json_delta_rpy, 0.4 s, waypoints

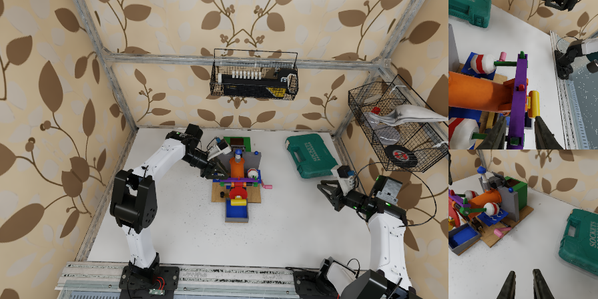R 271 -297 216, 70 59 -41, 64 -76 0, 20. L 317 52 203, -16 -84 -51, -90 -8 42, 33. Camera -128 51 879, 64 1 -77, 3 -100 1

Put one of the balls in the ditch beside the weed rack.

{"right": {"position": {"x": -0.1, "y": 0.1, "z": -0.1}}, "left": {"position": {"x": 34.3, "y": 23.7, "z": 17.3}, "rotation": {"roll": 18.0, "pitch": -2.9, "yaw": 14.3}, "grip": 0.45}}
